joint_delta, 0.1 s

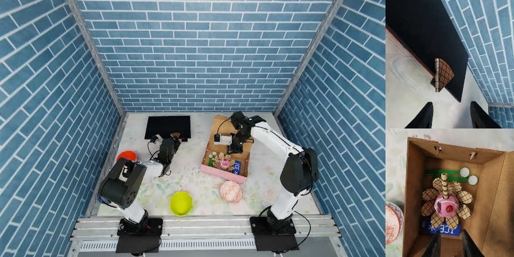R joints 23 102 89 -68 -14 -58, 324 -128 153, 4 28 -96, 99 -15 0, 27. L joints -23 94 35 35 -14 -71, 414 169 120, 91 -14 -39, 29 -47 83, 48. Camera -135 77 889, 64 -2 -77, -1 -100 1

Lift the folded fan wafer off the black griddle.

R500500500500500500501 L497524496532478520499
